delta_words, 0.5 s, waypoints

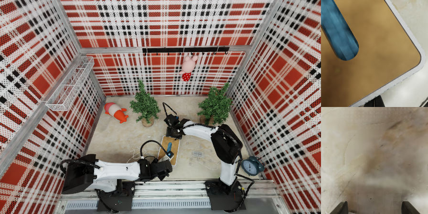R 83 835 449, -12 94 33, 98 17 -12, 56. L 19 820 230, 37 83 40, 70 3 -71, 0. Camera 879, 0 76 65, 100 0 0

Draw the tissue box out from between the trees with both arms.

R up 2 near 3 ccw 1 close 1 L up 1 away 2 tipaway 0
